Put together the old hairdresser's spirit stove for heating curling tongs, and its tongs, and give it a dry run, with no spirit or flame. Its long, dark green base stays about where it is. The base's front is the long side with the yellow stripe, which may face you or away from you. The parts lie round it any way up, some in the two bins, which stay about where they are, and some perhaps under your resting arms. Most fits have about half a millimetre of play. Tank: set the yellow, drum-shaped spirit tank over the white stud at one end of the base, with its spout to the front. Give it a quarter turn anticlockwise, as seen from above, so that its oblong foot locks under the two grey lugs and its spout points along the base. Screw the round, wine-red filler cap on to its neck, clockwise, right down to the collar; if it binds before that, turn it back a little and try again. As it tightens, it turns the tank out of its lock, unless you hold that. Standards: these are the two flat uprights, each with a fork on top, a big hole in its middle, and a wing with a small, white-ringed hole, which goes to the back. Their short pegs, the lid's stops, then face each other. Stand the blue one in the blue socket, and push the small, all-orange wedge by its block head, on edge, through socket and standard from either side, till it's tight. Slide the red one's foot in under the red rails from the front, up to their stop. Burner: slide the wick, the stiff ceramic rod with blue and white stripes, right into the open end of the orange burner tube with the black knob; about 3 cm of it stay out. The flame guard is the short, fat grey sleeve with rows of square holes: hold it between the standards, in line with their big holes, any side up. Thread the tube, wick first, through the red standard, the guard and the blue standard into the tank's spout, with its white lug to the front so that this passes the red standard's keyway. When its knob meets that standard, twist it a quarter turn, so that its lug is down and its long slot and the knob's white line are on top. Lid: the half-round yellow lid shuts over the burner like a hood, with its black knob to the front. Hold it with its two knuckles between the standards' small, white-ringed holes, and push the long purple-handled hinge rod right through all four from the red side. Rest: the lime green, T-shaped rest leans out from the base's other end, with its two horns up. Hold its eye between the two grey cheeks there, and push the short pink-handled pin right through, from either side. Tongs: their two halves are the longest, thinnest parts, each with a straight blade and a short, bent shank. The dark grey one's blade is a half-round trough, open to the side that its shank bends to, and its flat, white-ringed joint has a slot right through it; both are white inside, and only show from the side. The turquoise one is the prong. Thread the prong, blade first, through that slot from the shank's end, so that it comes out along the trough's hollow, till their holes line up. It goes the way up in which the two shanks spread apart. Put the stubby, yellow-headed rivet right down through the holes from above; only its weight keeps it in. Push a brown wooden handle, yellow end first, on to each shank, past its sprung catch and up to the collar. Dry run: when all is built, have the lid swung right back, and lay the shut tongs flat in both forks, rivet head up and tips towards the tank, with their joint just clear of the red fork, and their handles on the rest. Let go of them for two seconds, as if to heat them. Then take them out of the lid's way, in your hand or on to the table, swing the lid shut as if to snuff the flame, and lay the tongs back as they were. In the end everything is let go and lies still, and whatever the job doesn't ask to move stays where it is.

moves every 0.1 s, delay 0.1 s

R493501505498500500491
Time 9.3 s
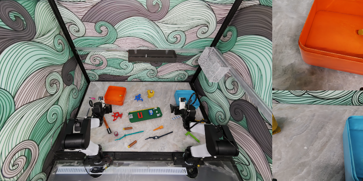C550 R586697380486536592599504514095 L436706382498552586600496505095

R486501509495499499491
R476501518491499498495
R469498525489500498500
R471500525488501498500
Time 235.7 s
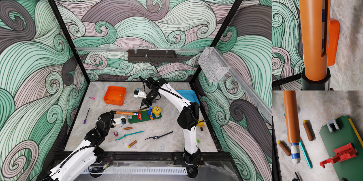C550 R512679359447582478524539589049 L459684352508542591497591458026

R537512538508526485500
R537508540509527486500
R538506541510528486500
R538505541510528486500
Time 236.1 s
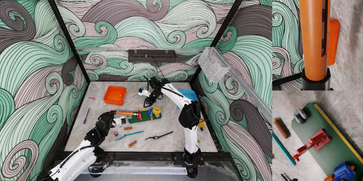C550 R521686370455589491549533581049 L459684352508542591497591458026

R539505542510528486500
R539506542510528485500
R530504530508521488500
R529506530507521488500
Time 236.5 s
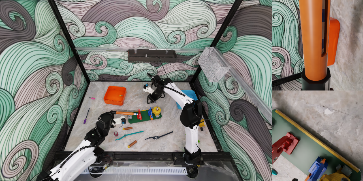C550 R530689380465593506570522568049 L459684352508542591497591458026

R528508530507520489500
R528509530507519489500
R527509530506518490500
R524507528506516491500
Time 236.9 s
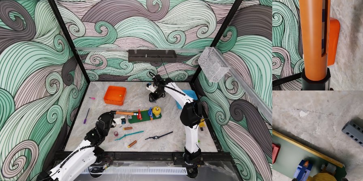C550 R536691386474596514581514556049 L459684352508542591497591458026

R521504526506514492500
R520502523506513492500
R518501521506511493500
R516500518506509494500
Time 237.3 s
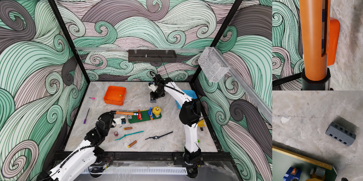C550 R540693391481597517588509547049 L459684352508542591497591458026

R515501517505509494500
R515501517505508494500
R516501518505509494500
R516501516505508494500
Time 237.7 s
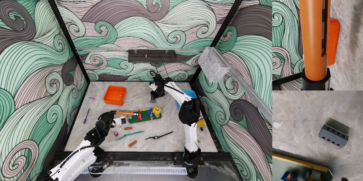C550 R541694393484597519590506543049 L459684352508542591497591458026

R514499514505507495500
R512498512505505496500
R510497511505504496500
R510497510505504496500
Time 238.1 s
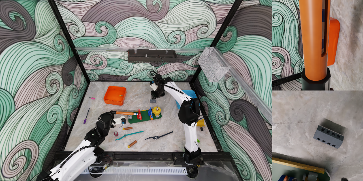C550 R543695394486597520591505540049 L459684352508542591497591458026

R510498510504504496500
R509498509504503497500
R506498506503502498500
R503498504
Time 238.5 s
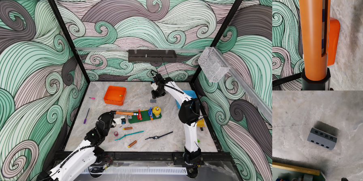C550 R545694396489597523593501538049 L459684352508542591497591458026

R500499501
hold
hold
R499500499
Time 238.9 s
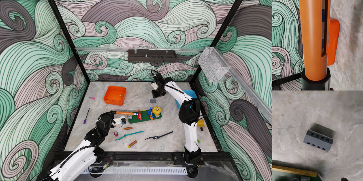C550 R546694397491596525593499537049 L459684352508542591497591458026

R499499499
R499499498
R499500498
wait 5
R500501499499497500500 L500504494
R500501499499494500500 L501508488
R500503501500487500500 L502514477
R499505501500482500500 L503517469
R500505502500484500500 L499515476498497500490
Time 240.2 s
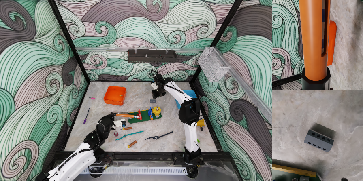C550 R545695397490596525591499542049 L460686347510540591496592460025

R501507502500481500500 L494514481497495501490
R500510503499477500500 L490514484496493502490
R500513503499473499500 L492511488497494501490
R500515504499471499500 L493508493498496501490
